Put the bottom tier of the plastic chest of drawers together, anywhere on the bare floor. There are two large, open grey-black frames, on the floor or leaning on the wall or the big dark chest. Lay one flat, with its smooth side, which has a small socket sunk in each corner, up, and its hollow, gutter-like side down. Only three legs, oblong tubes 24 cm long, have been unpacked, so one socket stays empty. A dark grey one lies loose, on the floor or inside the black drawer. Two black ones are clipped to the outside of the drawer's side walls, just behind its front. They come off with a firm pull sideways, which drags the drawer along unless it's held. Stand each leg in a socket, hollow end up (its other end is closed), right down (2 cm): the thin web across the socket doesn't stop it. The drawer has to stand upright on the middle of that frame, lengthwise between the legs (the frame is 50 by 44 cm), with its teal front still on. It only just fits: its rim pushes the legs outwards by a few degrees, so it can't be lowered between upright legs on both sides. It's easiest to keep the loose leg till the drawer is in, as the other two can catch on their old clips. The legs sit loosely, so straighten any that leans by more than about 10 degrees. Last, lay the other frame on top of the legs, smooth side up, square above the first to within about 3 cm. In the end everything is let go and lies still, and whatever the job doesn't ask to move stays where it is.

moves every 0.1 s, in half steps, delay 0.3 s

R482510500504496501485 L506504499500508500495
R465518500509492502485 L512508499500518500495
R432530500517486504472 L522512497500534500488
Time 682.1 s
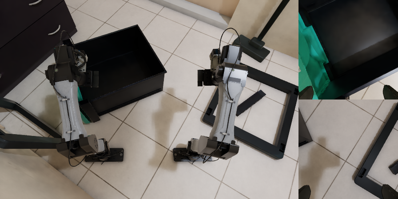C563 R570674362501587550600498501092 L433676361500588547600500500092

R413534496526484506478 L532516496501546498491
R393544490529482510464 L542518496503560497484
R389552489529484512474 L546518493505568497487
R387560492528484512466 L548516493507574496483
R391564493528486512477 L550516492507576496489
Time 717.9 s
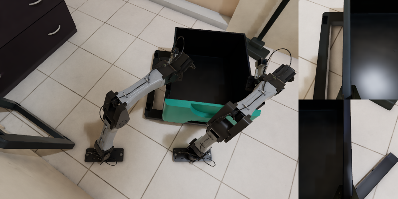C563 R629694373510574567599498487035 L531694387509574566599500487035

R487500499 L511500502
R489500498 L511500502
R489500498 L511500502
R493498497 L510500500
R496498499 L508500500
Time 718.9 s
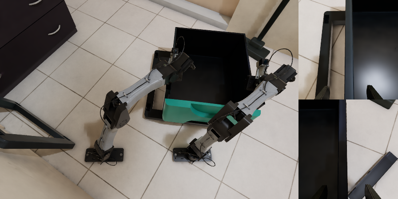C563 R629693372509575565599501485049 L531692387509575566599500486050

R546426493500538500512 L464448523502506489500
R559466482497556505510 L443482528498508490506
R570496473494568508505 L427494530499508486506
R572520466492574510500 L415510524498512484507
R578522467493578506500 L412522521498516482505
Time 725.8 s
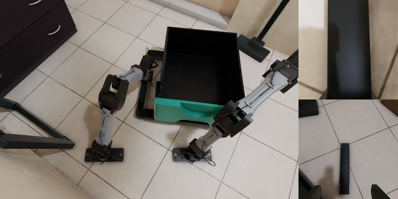C563 R650677362552578536557499418065 L493747415508587548599499486041

R451592475 L379500484495506503490
R439604469 L389500481495506503490
R435614468 L394500480497506503490
R436626466 L409500479497506503490
R436634466 L419500478497506503490
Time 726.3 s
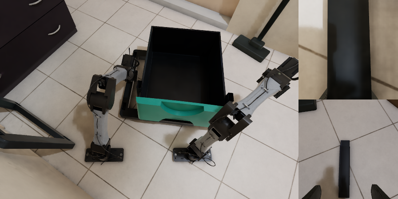C563 R647692361552577537558500419065 L470747416507587548599499487041

R443638468 L435498478497506503490
R447638469 L448498479495506503490
R464628478497504503500 L464498480495506503490
R478618485497504503500 L479498480497506503490
R497596497495504503500 L485498481497504503490
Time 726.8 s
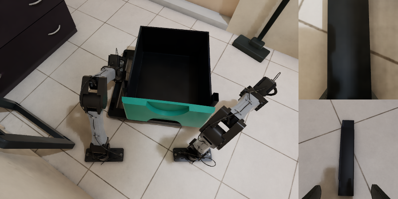C563 R637721357552576539559500419065 L455747416508587548599499486041

R501590498492504508500 L489498480497504503490
R504568499492504508500 L489498480497504503490
R501552498493504506500 L489498480497504503490
R499536494495504503500 L490498482497504503490
R496518493 L495498487497506503490
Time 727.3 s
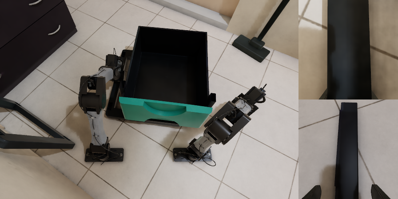C563 R639736359552576538559500419065 L454747415508587548599499486041

R494510491 L501496494
R494510491 L503496497
R494510491 L503496497
R492510492 L503496497
R492510492 L504496499
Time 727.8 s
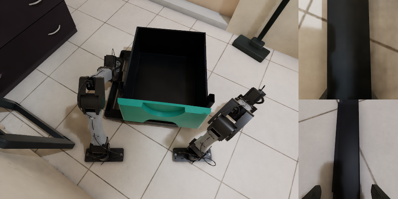C563 R640738359552577538559500419065 L452747414507588547599499486041

R492510492 L506496499
R492508494 L506496501
R495504495 L504496501
L504496501
L504496501
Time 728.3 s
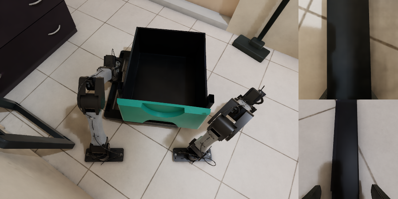C563 R639739358552577536557499418065 L452747414507588547599500486041

L505496503
L503496503
L502496501
L500496502
hold
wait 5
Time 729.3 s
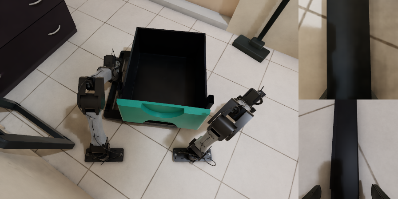C563 R639739358552578536557499418065 L452747413507588546599500486041

hold
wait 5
L502500501500500500525
L502500501500500500525
L502500501501498498521
L501502504500484492500
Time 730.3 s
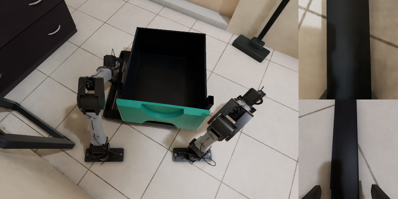C563 R639739358552577536557499418065 L452747413507589546599501484043

L501506504499480488500
L501506504499480488500
R505508505 L500490492499480488500
R511516510 L498472482498482490500
R515524513 L495438468500484492500
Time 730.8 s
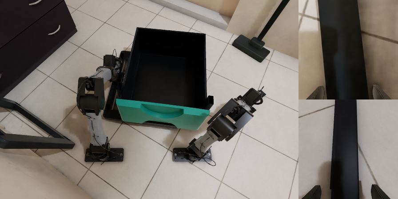C563 R639739358552577536557499418065 L452746413507588546597504477064

R518534514 L491408461504486493500
R518538514 L483382465510486491500
R523532517 L478372468516486490500
R525526521 L474370477520488489500
R528522524 L467370483523488486500
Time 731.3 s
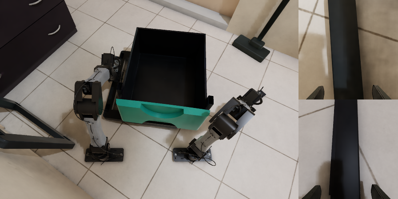C563 R641743359552578535557499418065 L452730406507587549598504479064

R531520526 L467382489523488486500
R531520526 L470384497523490486500
R525514521 L478400503520492487500
R520508516 L481414505518494490500
R517502512 L485434506514494489500
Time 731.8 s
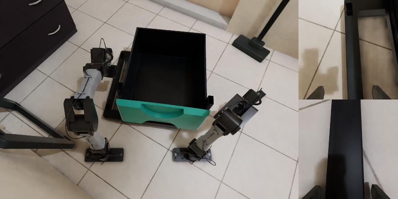C563 R643748361552578535557499418065 L447708402508579561598504483064

R517500512 L486446503510494489500
R517502512 L489460507508494490500
R517502512 L491470506506494490500
R513502509 L493478506504494491500
R507502504 L491480506502492491500
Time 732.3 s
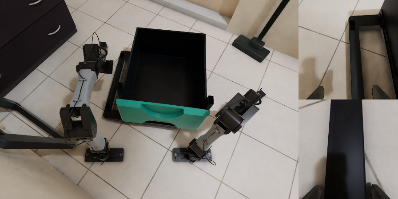C563 R644749362552578535557499418065 L445697402509574567598504483064

R504500501 L491480506502492491500
L492478508504492491500
L494484508502494491500
L497494503501494494500
hold
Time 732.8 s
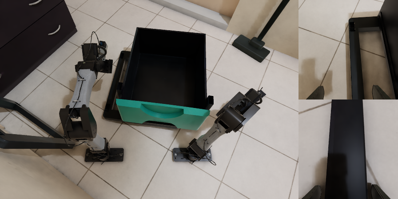C563 R645749363552577536557499418065 L444695402509573568599503483064

hold
hold
hold
hold
hold
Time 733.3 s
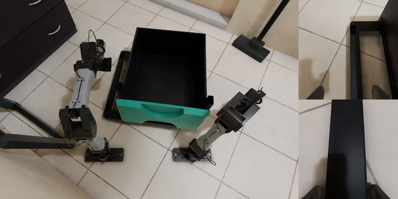C563 R645749363552577536557499418065 L444694403510572569599500486064

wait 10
R498500500500502500460
R500500500502502500460
R500500500502502500460
R498500500500500502460
R498502499500500502460
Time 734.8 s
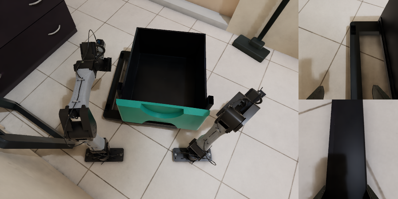C563 R645749363552577536557499418042 L444694403510572569599500486064

R498502500500500502460
R498482499 L508494498498502492500
R498462499 L516486496498504484500
R500422500 L530472495497508472500
R500388502 L541454499499510461500
R502352508508496492490 L553438500498514449500
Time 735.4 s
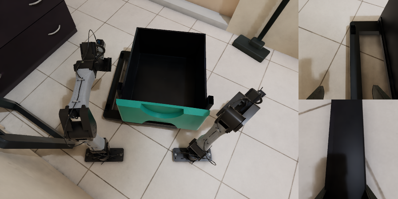C563 R645748363551578535557499418042 L445695402511573568599498485064

R502328516511494487490 L561432496498516441500
R478328520513480485490 L567430494497518435495
R456338523513466485490 L570428492496520431495
R422360527510448483490 L571428489496520429495
R402372536508436484490 L571428487493520428500
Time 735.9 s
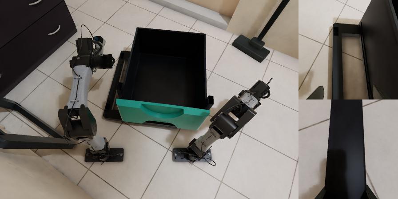C563 R643726362549580535559499419042 L452686401535568564594472480063

R388380539508426484490 L571426485493520428500
R384384540508420484490 L569422486493522428500
R388378541508418484490 L566422484493522428500
R390374540507416486490 L565426480489522427500
R391370542509418486490 L564440475483524430500
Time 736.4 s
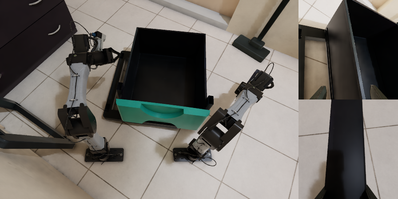C563 R625705366537577552583498445042 L464675400565549558573437472058

R390372538509422487490 L564450466476524432500
R381388534511432487490 L561448461475524438500
R376404532512440489490 L561450455474524444500
R365424522510448489490 L559452455474524451500
R364422516514454489490 L554460460471522456500
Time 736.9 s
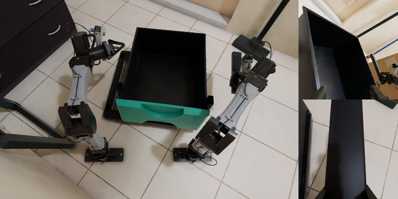C563 R604681372512575565599494489042 L473663402584517552540416463058

R364422508516460488490 L554466467469520458500
R365420501516464490490 L553468471469520458500
R370424496516470488490 L561466479467520456500
R373430495514474490490 L568468490465520455500
R377434494512478491490 L568484509463516464500
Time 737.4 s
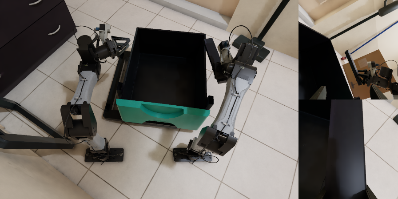C563 R576669378492572569597488523042 L482652398591492542511410458058

R382434495512480491490 L563494524463508474500
R387440498512482491490 L554494526474502484500
R392450503510484491490 L546478522489498490500
R413462504506488492490 L535472516498498492500
R429466504505492495490 L530474515
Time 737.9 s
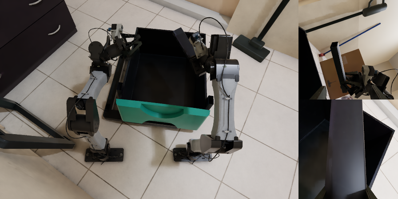C563 R546655378478565573587479545042 L496648397592480534490404473058

R451472501505496495490 L519482512
R461474501505498497490 L512486507
R481482498 L507488504
R495490497 L509488504
R503496495 L509488502
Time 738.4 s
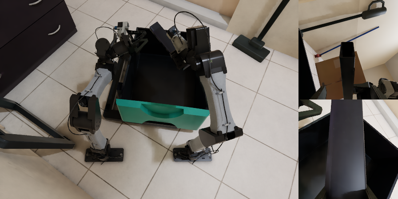C563 R529649380472564572580474554042 L500646399591479535488404474058

R503496495 L506492501
R501496494 L504496501
R501496494
R501496494
R503494495
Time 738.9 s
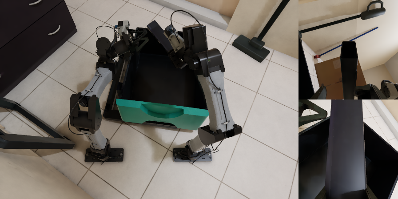C563 R528648380473563573580473553042 L501645400591478535487405473058

R503494495
R501494498
R501496498
R501496498
R501496498
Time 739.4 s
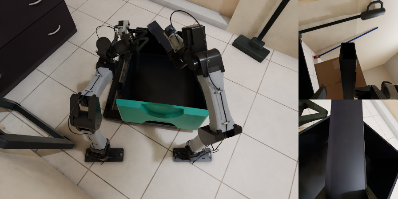C563 R528648380474564573581473552042 L501644400591478535487405473058

R501496498
R501496498
R501496498
R501496498
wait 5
L515494503499500504500
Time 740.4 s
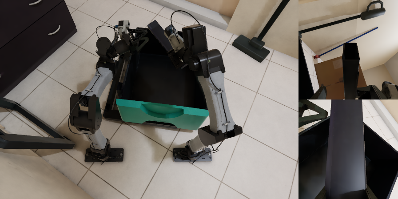C563 R528648379474563573581473552042 L501644400591478535487405473058

L532488505
L543482508505500505500
L544482512509498504500
L543486518507496503500
L542488521507496503500
L526492514506496501500
L509494510508496500500
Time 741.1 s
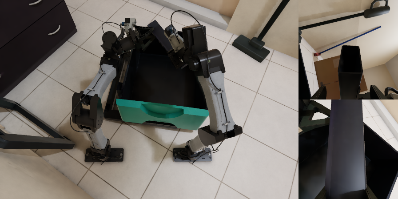C563 R528648379474563573581473552042 L510642402592481533489403477058

L497498507506496501493
L497496503506496501493
L497496503506496501500
L496496501506498501500
L498496500
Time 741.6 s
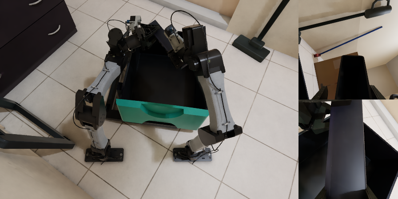C563 R528648379474563573581473552042 L514642403592481534489403476052

hold
L498498500502500500460
L498498500502500500460
L498500500500500500470
L498500500500500500479
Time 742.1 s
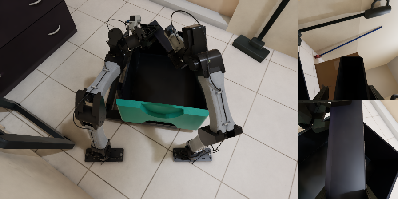C563 R528648379474563573581473552042 L514642403592481534490404474031

L498500500500500500479
L500500500500500500479
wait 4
R498500500500500500522
R498500500500500500522
R500502500500500500519
hold
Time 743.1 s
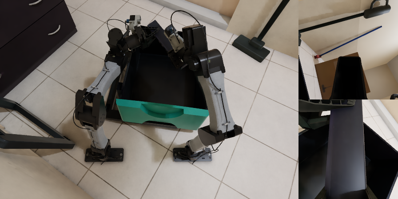C563 R528648379474563573581473552044 L514641403592481534490404474022

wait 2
R505492486 L482500510503494505490
R509480475 L464502521509488510490
R519460452 L435500540517478519490
R527442440 L408498555524468525490
R554462434503504503495 L387490562533462533490
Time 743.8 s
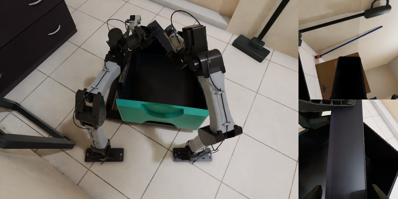C563 R529647377474564572581474553063 L513642404592483536492404474022

R577484436501508504495 L377488564536458539490
R595528449497512505493 L369480564538454540490
R592558462492512508495 L367480562539452542490
R582584489488518511493 L364480561535452545490
R572598510485524516495 L362478559531450546490
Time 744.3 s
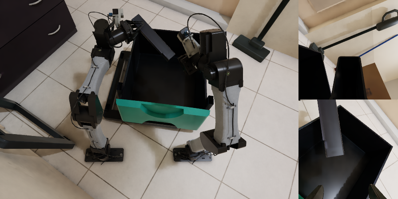C563 R543640363479561576585474545057 L491642417583495556519409464022

R564608528480534521500 L360474558530450546490
R564612536479544524500 L359472556528448547490
R562612543479552525500 L360488560526446549490
R565614542477562526500 L363506565525444552490
R562606535479560524500 L388552574521446553490
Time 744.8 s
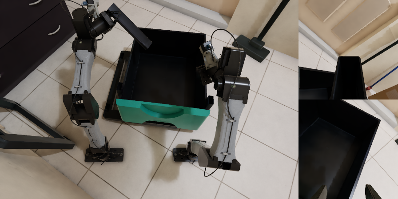C563 R560657365490565576595483527050 L464637429562504579554425461022

R560598529480556521500 L408588579516448552490
R548586521483544516500 L446624575511458547490
R536578514486534511500 L474654572501466539490
R524564507490522509500 L495670565496472534490
R517558502491516506500 L511670557497478530490
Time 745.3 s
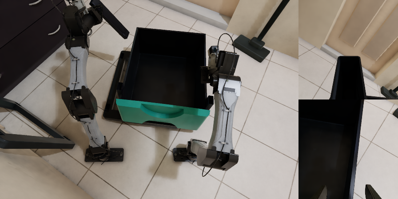C563 R570674372504571570600496498050 L444642442532501595584454472022

R513540501495510503500 L513656544496482526490
R512526497496508501500 L508646533494484520490
R509516496496508501500 L502622518493488514490
R509514496496506501500 L499602506492492508490
R510516498496506501500 L502578500493496504490
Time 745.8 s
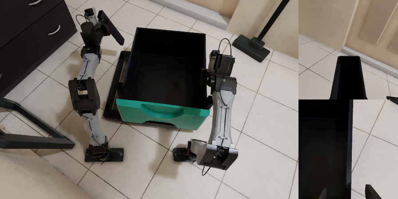C563 R571682373507573568600499491050 L445670453519502598594471482022

R508516498496506501500 L503566497494498501490
R508514498496506501500 L505550497494500499490
R506508499 L505544497492500500490
R504504501 L507534496494502499490
R502504501 L507530496494502499490
